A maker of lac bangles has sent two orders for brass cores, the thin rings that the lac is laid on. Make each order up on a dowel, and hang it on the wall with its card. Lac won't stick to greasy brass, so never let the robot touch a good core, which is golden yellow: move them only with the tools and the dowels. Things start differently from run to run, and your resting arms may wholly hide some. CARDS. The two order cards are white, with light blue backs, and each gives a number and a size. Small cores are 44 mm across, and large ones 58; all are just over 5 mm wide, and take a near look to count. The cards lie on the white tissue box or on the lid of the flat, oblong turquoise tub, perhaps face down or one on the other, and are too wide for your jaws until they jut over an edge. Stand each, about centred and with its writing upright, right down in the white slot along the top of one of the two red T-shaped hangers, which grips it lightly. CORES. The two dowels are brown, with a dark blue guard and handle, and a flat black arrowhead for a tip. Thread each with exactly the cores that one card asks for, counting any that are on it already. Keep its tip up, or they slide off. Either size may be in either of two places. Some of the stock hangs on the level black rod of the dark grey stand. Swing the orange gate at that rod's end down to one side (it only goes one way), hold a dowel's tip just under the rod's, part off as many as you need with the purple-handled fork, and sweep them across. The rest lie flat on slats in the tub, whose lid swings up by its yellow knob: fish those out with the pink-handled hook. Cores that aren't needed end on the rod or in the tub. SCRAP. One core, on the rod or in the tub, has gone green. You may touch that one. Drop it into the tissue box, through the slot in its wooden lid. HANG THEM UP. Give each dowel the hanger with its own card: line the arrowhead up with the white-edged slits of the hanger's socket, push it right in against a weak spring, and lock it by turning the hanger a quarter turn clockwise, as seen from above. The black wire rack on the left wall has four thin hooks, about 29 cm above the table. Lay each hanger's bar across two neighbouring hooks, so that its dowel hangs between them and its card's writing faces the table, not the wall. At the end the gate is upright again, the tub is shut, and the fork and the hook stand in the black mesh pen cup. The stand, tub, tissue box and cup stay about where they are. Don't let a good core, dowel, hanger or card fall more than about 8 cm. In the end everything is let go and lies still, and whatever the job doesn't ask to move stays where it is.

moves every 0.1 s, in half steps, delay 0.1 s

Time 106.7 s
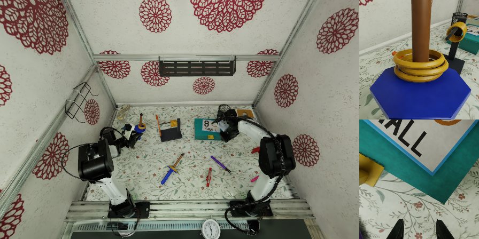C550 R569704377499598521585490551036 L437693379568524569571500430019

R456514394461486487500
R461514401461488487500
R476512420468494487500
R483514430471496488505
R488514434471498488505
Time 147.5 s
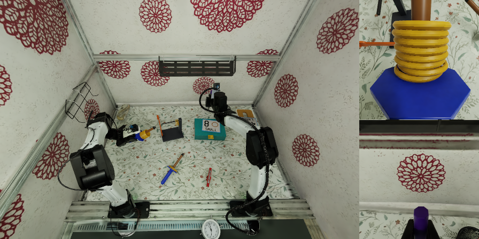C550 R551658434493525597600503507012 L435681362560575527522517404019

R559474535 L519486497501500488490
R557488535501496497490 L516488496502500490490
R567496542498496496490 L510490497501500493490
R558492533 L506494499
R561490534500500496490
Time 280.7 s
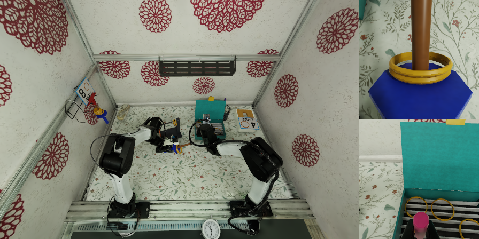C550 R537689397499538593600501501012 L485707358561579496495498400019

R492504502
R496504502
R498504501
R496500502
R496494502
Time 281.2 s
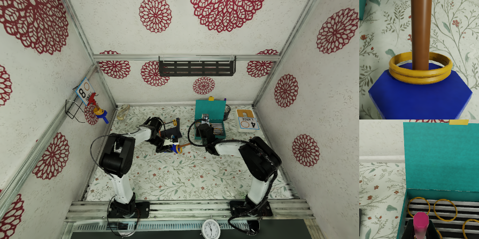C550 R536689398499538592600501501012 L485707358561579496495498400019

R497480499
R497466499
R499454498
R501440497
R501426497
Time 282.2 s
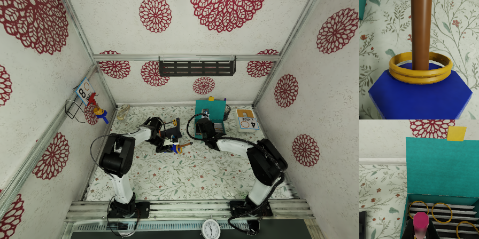C550 R535680398500542591600499500012 L485707358561579496495498400019

R501380484505500504490
R499382469
R496400441
R495414426
R496428423
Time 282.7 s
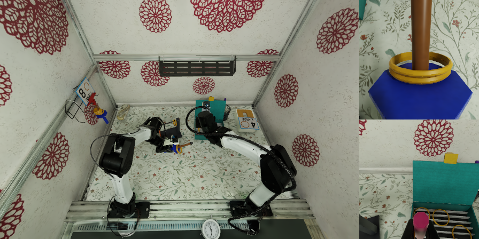C550 R532662392498541591600500503012 L485707358561579496495498400019

R499434421
R503438419503506501490
R504438414504508503490
R509444436504508503490
R512446437505508504490
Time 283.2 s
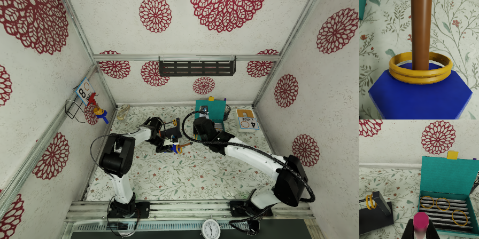C550 R527656378496542591600499505012 L485707358561579496495498400019

R512448442504510503490
R511446440505508504490
R509442443505508506490
R517446455505508506490
R521454471506510503490
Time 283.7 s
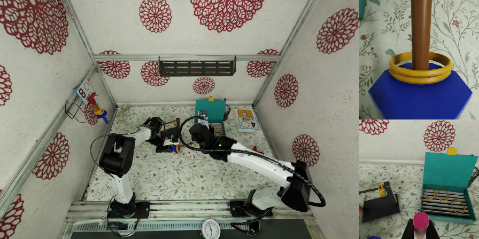C550 R525652367496542591600499504012 L485707358561579496495498400019

R521458475506508503490
R519460476506508503490
R517458477505506506490
R516454478505506506490
R517452480508506507490
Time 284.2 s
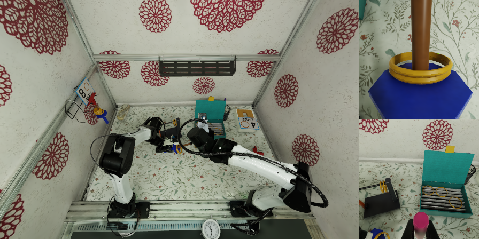C550 R524651362498543590600498503012 L485707358561579496495498400019

R516452478507506505490
R518456479507506505490
R519458485507506505490
R520462492507506505490
R520462494507506505490
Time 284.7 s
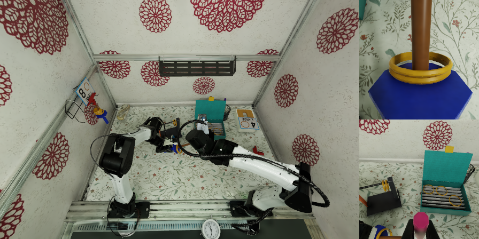C550 R524649359498543590600498503012 L485707358561579496495498400019

R520462494505504506490
R518462495506504508490
R518462495506504508490
R514466497505504506490
R511478499505502504490
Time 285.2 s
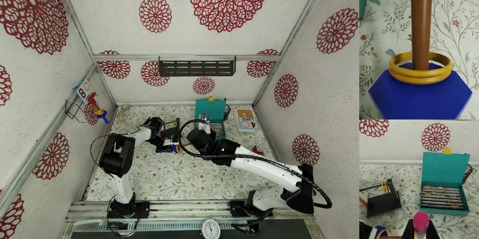C550 R525646359499541591600500502012 L485707358561579496495498400019

R505494502
R503506501
R500508500
R498508501
R500508500
R500508500
R500508500
R498506501
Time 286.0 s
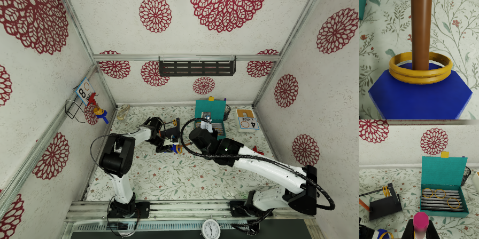C550 R526644358499540592600502501012 L485707358561579496495498400019

hold
hold
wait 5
R494506501
R487510500
R473518501499500498490
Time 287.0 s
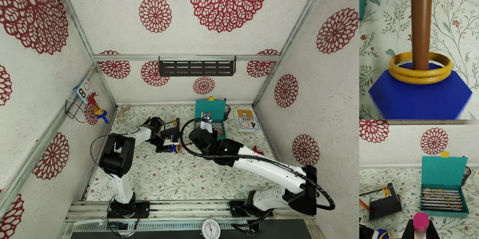C550 R526644359498539592600502501012 L485707358561579496495498400019

R461528503
R451530501
R453524500503504501490
R455512496505506504490
R459504495505506509490
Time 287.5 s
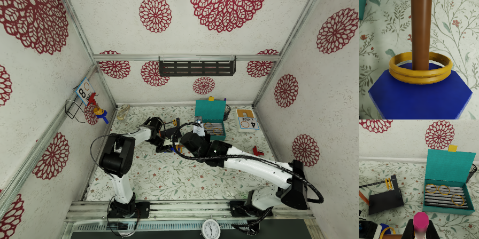C550 R519652358499542591600496503012 L485707358561579496495498400019

R463502495506506511490
R469506493505506509490
R477514494504506507490
R480520497504504507490
R487526498504504507490
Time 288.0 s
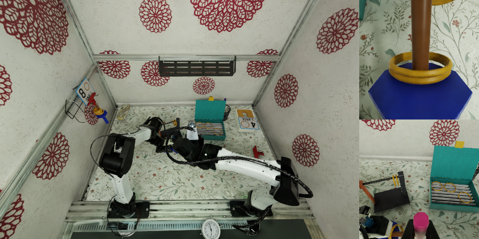C550 R513655356499541591600498502012 L485707358561579496495498400019

R493536499503504505490
R496546497
R497544499
R497532499
R498526501
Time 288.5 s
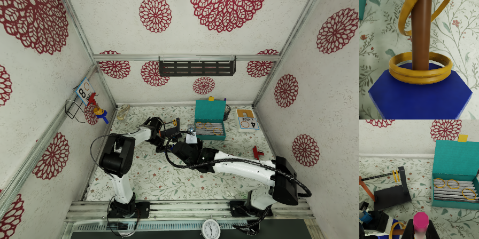C550 R512662356499540591600499502012 L485707358561579496495498400019

R498522501
R500526500
R500526500
R500520500
R500520500
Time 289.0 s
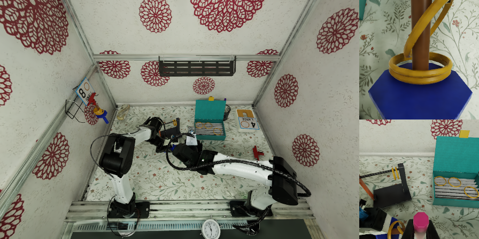C550 R512666356498540592600500502012 L485707358561579496495498400019

R502522499
R502522499
R502518499
R500512500
R500510500
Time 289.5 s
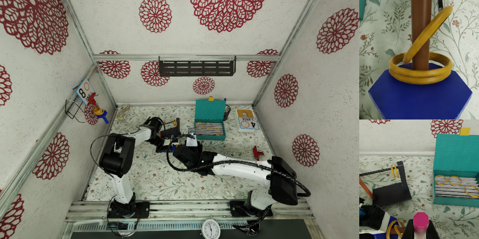C550 R513667356498540592600501502012 L485707358561579496495498400019

R500510500
R502510499
R500510500
R502506499
R502504499
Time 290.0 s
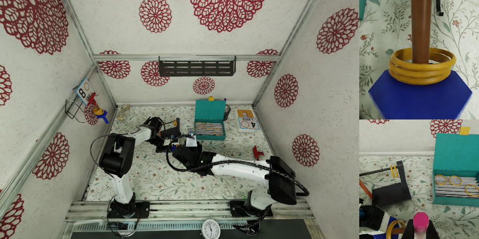C550 R512668356499540592600501501012 L485707358561579496495498400019

hold
hold
R507502496
R514500493
R528496485
R541484479
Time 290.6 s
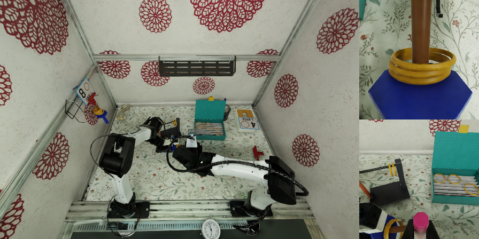C550 R514671355500540591600499500012 L485707358561579496495498400019

R555460471
R561442470503500505490
R566440488503500505490
R572450507
R569472536
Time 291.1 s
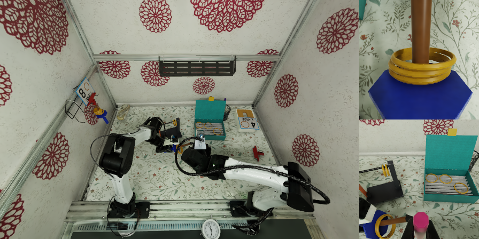C550 R523664351499539592600502500012 L485707358561579496495498400019

R561490560
R546498571497492499490
R518494547498488501490
R510486549500486504490
R514480556504486507490
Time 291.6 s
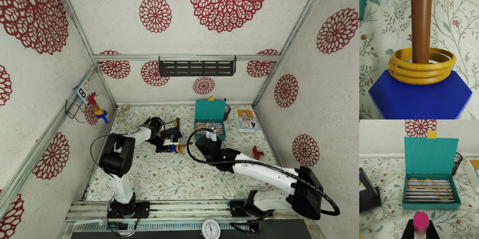C550 R537666362506541591600497495012 L485707358561579496495498400019

R527486572504486507490
R520488560503488505490
R511486560505484506490
R509488565505484504490
R520492577505484504490
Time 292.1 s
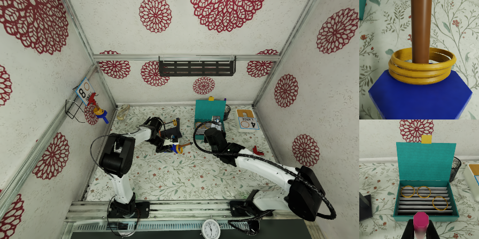C550 R544666373505541591600499495012 L485707358561579496495498400019

R515492562504486503490
R510486562506484503490
R509480568507482505490
R518480581508484507490
R512472570510486506490
